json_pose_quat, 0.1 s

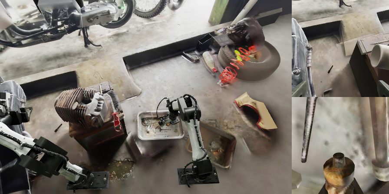R 420 -230 -329, -1 -2 -100, 91 41 -2, 26. L 269 566 189, 83 0 -56, 2 -100 3, 94. Camera -143 -3 865, 56 -3 -83, -4 -100 0
{"right": {"position": [0.420, -0.230, -0.329], "rotation": [0.001, -0.543, -0.840, 0.012], "gripper": 0.026}, "left": {"position": [0.269, 0.566, 0.189], "rotation": [0.006, 0.884, 0.016, 0.467], "gripper": 0.094}}

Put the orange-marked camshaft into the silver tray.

{"right": {"position": [0.428, -0.231, -0.334], "rotation": [-0.017, -0.543, -0.840, 0.006], "gripper": 0.000}}
